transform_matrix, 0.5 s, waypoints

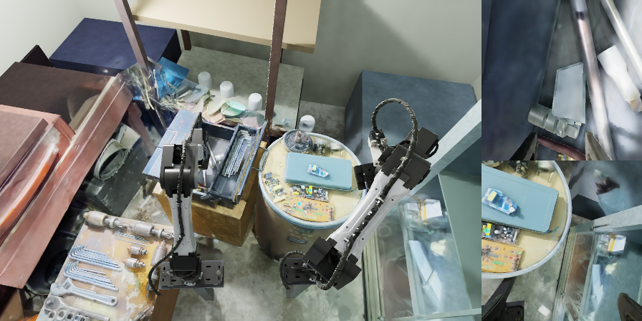R 191 -351 437, 42 -20 -88, 3 -97 24, 93. L 470 225 82, 38 22 -90, -10 -96 -28, 42. Camera -184 31 1135, 53 0 -85, -3 -100 -1
right matrix: 0.907 0.028 0.421 0.191 0.125 -0.971 -0.204 -0.351 0.403 0.238 -0.884 0.437; gripper: 0.093
left matrix: 0.922 -0.097 0.376 0.470 -0.191 -0.956 0.224 0.225 0.337 -0.278 -0.899 0.082; gripper: 0.042

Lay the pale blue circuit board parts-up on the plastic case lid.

right matrix: 0.906 0.029 0.422 0.191 0.125 -0.971 -0.203 -0.351 0.404 0.237 -0.884 0.437
left matrix: 0.918 -0.108 0.382 0.474 -0.202 -0.955 0.217 0.223 0.342 -0.276 -0.898 0.076
